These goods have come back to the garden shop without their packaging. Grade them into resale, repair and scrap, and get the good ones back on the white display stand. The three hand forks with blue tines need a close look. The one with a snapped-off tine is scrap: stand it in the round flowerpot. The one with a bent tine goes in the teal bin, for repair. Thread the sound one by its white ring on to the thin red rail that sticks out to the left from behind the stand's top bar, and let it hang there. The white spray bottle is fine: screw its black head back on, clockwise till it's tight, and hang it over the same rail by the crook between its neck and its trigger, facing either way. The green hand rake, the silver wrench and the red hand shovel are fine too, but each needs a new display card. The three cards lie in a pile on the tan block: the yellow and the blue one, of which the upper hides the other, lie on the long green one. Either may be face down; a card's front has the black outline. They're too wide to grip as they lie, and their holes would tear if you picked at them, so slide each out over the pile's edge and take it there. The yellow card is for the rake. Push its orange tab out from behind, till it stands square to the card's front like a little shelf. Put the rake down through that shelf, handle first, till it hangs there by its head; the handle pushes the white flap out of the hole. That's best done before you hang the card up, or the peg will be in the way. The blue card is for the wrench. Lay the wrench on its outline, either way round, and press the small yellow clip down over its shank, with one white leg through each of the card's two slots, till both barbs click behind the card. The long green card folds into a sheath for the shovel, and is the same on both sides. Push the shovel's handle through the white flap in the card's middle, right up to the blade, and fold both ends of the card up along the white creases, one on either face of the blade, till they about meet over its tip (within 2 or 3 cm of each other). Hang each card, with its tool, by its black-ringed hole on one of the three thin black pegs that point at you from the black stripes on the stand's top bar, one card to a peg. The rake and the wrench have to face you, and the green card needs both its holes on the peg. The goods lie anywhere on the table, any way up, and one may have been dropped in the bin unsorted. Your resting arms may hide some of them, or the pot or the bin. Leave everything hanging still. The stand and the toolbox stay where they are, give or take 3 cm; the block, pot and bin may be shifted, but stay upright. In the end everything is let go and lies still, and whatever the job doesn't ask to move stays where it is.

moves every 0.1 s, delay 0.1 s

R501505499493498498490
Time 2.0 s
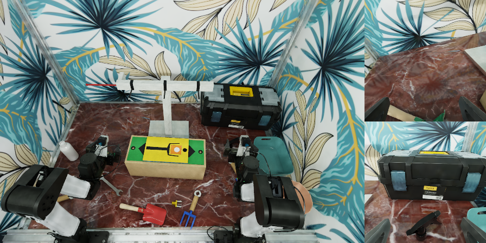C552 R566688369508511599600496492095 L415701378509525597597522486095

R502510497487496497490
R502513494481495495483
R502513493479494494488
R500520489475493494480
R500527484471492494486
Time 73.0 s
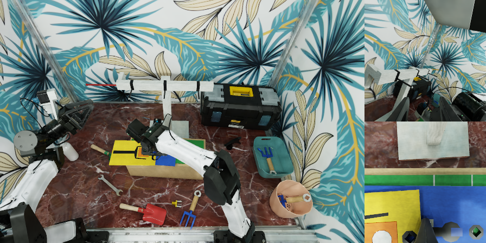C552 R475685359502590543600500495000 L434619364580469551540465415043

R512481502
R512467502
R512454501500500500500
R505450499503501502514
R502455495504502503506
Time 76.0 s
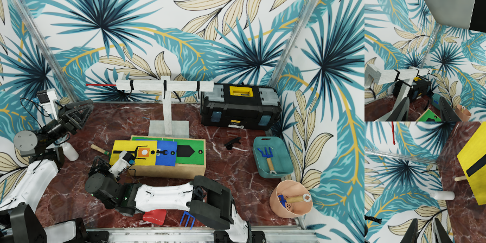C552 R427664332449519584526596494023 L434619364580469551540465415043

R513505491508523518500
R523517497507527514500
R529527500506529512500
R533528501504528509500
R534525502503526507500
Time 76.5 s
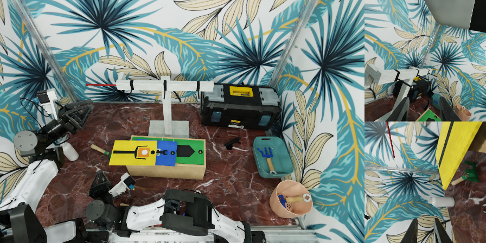C552 R428681326467506594513599499023 L434619364580469551540465415043

R528509507502521507500
R522498510502517507500
R514489517501512505500
R509484524501509504500
R505481527501506503500
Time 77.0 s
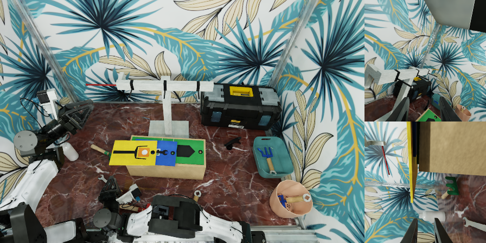C552 R434692326483503598509600499023 L434619364580469551540465415043

R503480530501506503500
R501481522501504502500
R498482513501503502500
R498482507
R498482505
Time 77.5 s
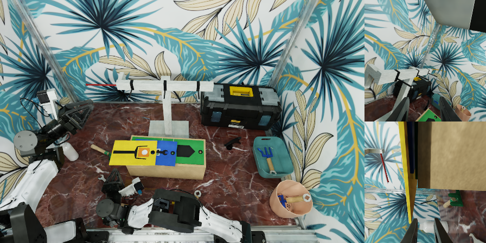C552 R436692334487502599508600499023 L434619364580469551540465415043

R499482505
R499482505
R500484505
R501487503
R501491502
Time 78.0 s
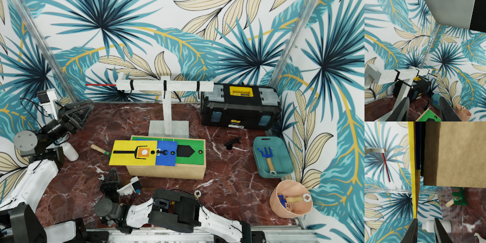C552 R435690334487501599507600499023 L434619364580469551540465415043

R502492502
R502492502
R502492501
R502492501
R501492501
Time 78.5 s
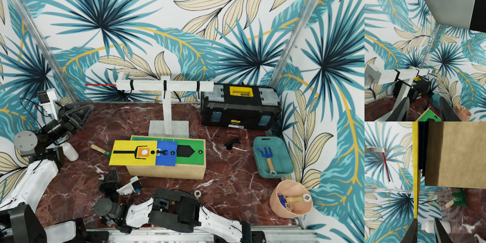C552 R435690334488502599508600499023 L434619364580469551540465415043

R501495501
R500498500
R500500500
hold
R499500505
R499500510
R498500512
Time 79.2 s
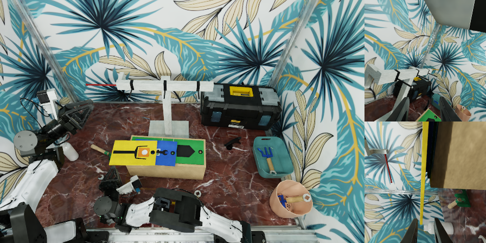C552 R435688335489501599507600500023 L434619364580469551540465415043

R498502510
R496503507
R495504506
R494504507
R494505508
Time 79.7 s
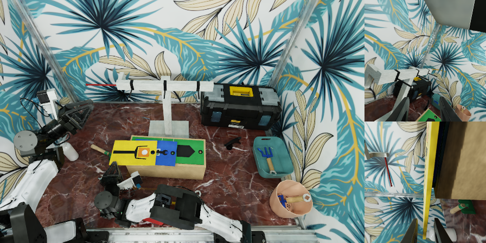C552 R436686339491501600506600500023 L434619364580469551540465415043

R495506507
R495508503
R495509500
R495509499
R495509499
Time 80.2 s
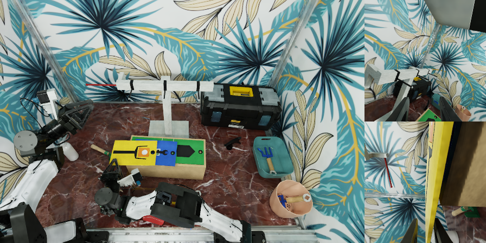C552 R435686341491501600506600500023 L434619364580469551540465415043

R495509499
R496509499
R497509499
R498509499
R499509499
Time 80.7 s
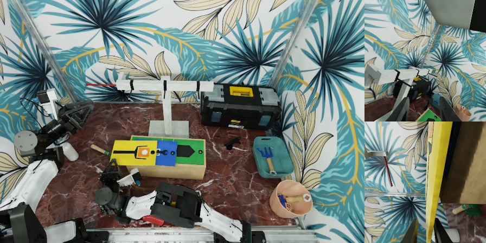C552 R435686341489501599505600500023 L434619364580469551540465415043

R500508499
R500506500
R500503500
hold
hold
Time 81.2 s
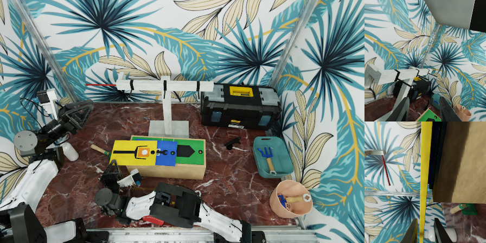C552 R434688341489501599506600499023 L434619364580469551540465415043

hold
R501500500500501500477
R500500500500501500477
R501500500500501500491
R501502500
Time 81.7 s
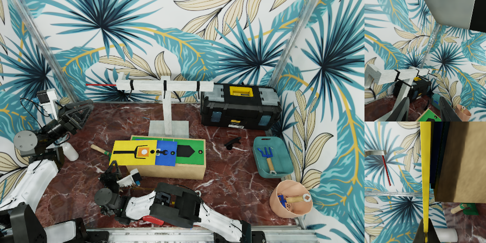C552 R434687341489501599506600500003 L434619364580469551540465415043

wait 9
R500490499500499498497
R500479498500499497497
R495472499502494487497
R491464501504489479497
R487457504508483470497
R484451504511479465497
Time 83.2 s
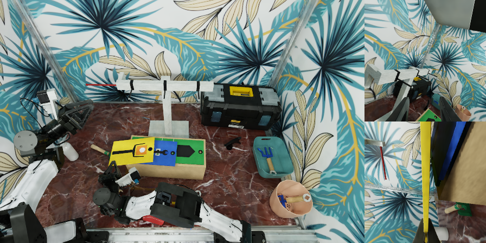C552 R432687341485503599522598501003 L434619364580469551540465415043

R485453509514478461497
R487457511516478458497
R491462514518479457497
R495464516520480457497
R498466515519483465497
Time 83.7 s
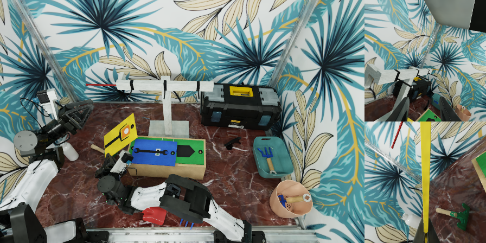C552 R428679346463504593564574522003 L434619364580469551540465415043

R500467512517486472497
R500469507514488480497
R501469505512490485497
R503468504511491489497
R505466506511493491497
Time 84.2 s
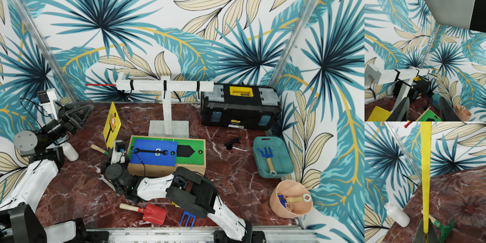C552 R428679352453508588581542540003 L434619364580469551540465415043

R505466504509495496497
R504466501507496500497
R503466497505497503497
R503466496504497505497
R504466497504498506497
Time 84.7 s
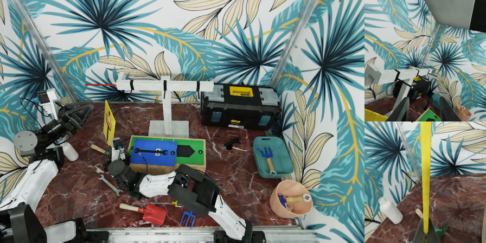C552 R428680354450509586584531545003 L434619364580469551540465415043

R504465497504498507497
R503467498503499507497
R502475499503499506497
R501486500502500504497
R500497500
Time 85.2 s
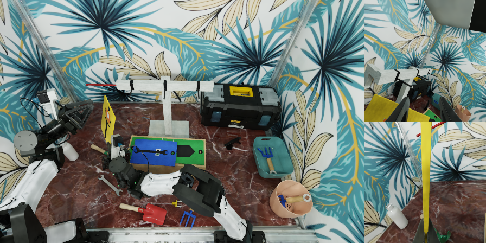C552 R429671354448504585581534548003 L434619364580469551540465415043

R500503500
R500504500
R500504500
R500504500
R500504500
R500504500
R500504500
R499503500
R499503500
R501502505502498495497
R503502510505497490497
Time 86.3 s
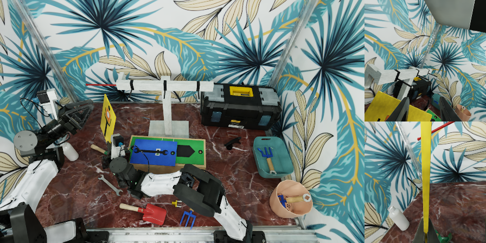C552 R429670353448503585581534548003 L434619364580469551540465415043

R506501514507497486497
R508500517509496484497
R509497517510495481497
R510495517512494480497
R511491517513493479497
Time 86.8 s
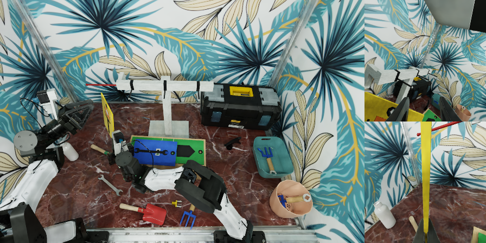C552 R432673360446505584584515553003 L434619364580469551540465415043

R511488516514493479497
R511487516514493479497
R511488515514492479497
R512490515516491477497
R514490515517490476497
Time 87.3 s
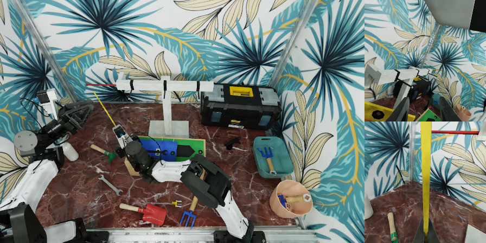C552 R437673368442506581580485558003 L434619364580469551540465415043

R515490515520488473497 L501505499497499503500
R516488514523487471497 L501510498494497507500
R515487510527484469497 L502513496492497510495
R514486507530482467497 L502513494492497513495
R511486501533479467497 L502514496492497513495
